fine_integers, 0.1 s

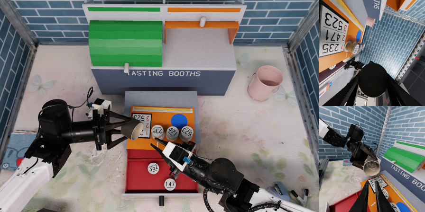R 206 9 242, 54 84 -1, 82 -53 21, 16. L 256 91 235, 16 -98 -13, 33 -7 94, 55. Camera 2 -4 867, 45 1 -89, 1 -100 -1
20618,888,24192,-15677,-10926,-17561,1559,25551,9060,23484,16524,4114,-1167,5517

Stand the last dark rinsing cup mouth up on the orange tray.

20889,573,25964,-15176,-10253,-18330,1546,25535,8082,25057,16207,3718,-1731,4957
